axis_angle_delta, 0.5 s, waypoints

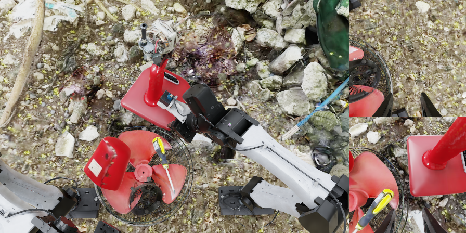R 224 -39 173, 26 53 -81, 84 -53 -7, 39. L -120 105 170, -15 -41 -90, -92 40 -3, 39. Camera 0 2 883, 32 -6 -95, -1 -100 6

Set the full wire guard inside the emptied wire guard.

right position: -0.6 -0.6 -0.7; rotation: -0.34 0.79 -0.51 3.9; gripper: 4.0
left position: 1.5 0.4 -0.4; rotation: 0.18 -0.59 0.79 4.6; gripper: 4.0
